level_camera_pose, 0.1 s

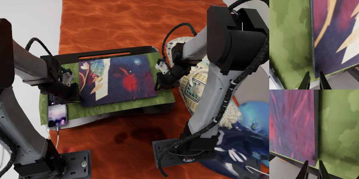R 159 668 331, -34 94 -7, 92 35 18, 19. L -200 668 266, 33 94 7, 93 -34 17, 19. Camera 706, 6 90 43, 100 -7 0
R540667333466594493592535518019 L450667316533594507593466517019

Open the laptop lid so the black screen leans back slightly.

L450667316533594506593467518017
